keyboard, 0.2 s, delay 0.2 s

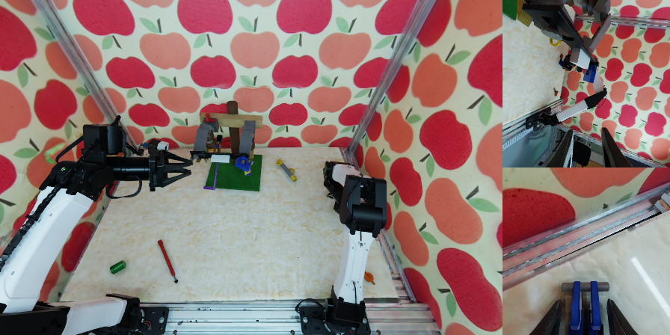R 415 774 413, 63 72 -30, -44 1 -90, 45. L -172 418 353, 90 33 28, 27 -94 21, 29. Camera 798, 0 76 65, 100 0 0

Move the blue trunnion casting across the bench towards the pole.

L> x1
